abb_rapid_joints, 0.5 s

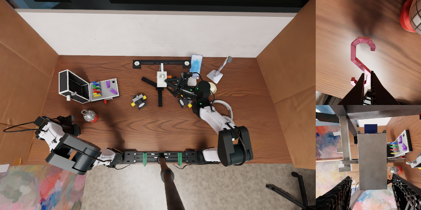R joints 13 90 46 44 -55 90, 371 -25 266, 38 92 -2, -3 -1 -100, 54. L joints 61 93 60 -55 2 38, 136 496 77, 5 2 -100, 40 -92 0, 6. Camera 26 39 902, 33 -2 -94, 0 -100 2
T_ROB_R: MoveAbsJ [13.0,90.5,45.8,43.7,-55.4,90.4], vmax, fine, tool0;
T_ROB_R: g_MoveTo 53.6;
T_ROB_L: MoveAbsJ [60.7,92.8,60.3,-54.9,2.3,38.2], vmax, fine, tool0;
T_ROB_L: g_MoveTo 5.8;

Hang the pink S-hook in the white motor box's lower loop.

T_ROB_R: MoveAbsJ [9.7,85.6,41.4,42.5,-55.4,89.8], vmax, fine, tool0;
T_ROB_R: g_MoveTo 53.7;
T_ROB_L: MoveAbsJ [46.8,79.4,57.7,-48.7,25.5,33.4], vmax, fine, tool0;
T_ROB_L: g_MoveTo 0.0;
